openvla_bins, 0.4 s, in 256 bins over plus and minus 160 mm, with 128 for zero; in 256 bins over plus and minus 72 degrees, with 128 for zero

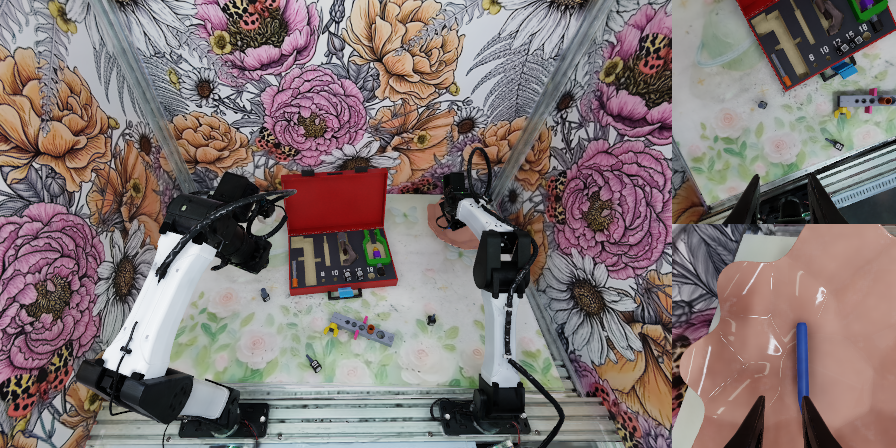R 412 -23 1095, 36 15 92, 35 89 -28, 28. L -172 79 689, 12 37 92, 92 31 -25, 34. Camera 881, 1 -65 -76

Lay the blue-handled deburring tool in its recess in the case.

128 137 138 119 128 126 74 128 128 128 128 128 128 93
